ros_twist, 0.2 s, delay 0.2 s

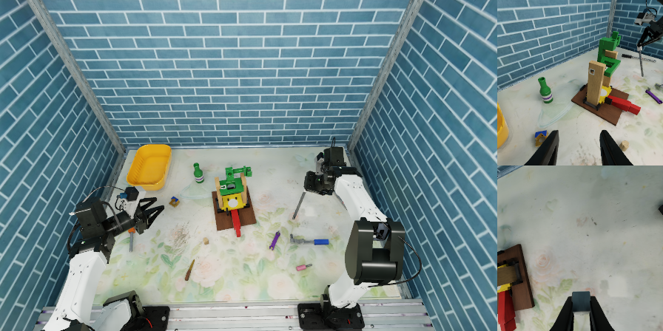R 404 -280 149, 47 24 -85, -9 -94 -32, 16. L 287 242 226, 68 -68 -27, -71 -71 1, 41. Camera -126 -45 914, 64 -1 -77, -2 -100 0

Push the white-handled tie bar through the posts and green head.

right_twist: {linear: {x: 0.048, y: 0.015, z: 0.015}, angular: {x: 0.65, y: -0.20, z: -0.25}}
right_gripper: {position: 0.000}
left_twist: {linear: {x: 0.000, y: 0.000, z: 0.000}, angular: {x: 0.00, y: 0.00, z: 0.00}}
left_gripper: {position: 0.041}
